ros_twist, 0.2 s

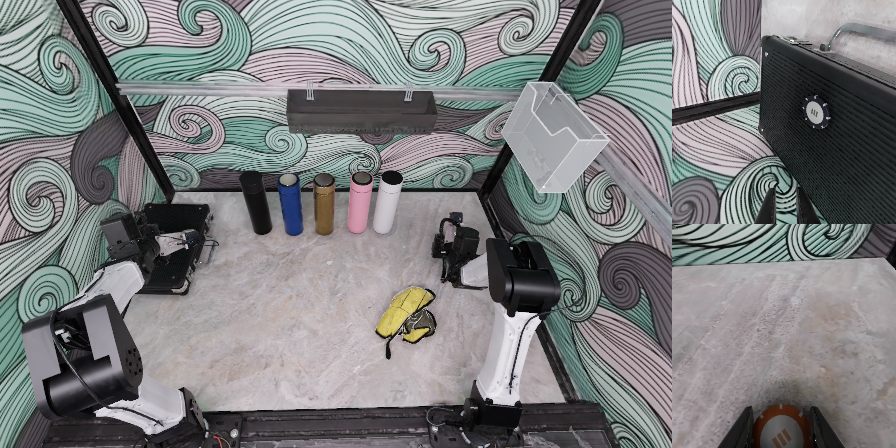R 518 -357 22, 88 -7 -46, -9 -100 0, 38. L 423 456 154, 80 18 -58, -56 -13 -82, 14. Camera -94 21 828, 64 -3 -77, -2 -100 2

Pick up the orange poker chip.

right_twist: {linear: {x: -0.071, y: 0.141, z: 0.063}, angular: {x: 0.01, y: 0.03, z: 0.67}}
right_gripper: {position: 0.000}
left_twist: {linear: {x: -0.018, y: -0.047, z: -0.003}, angular: {x: -0.01, y: -0.05, z: -0.17}}
left_gripper: {position: 0.054}
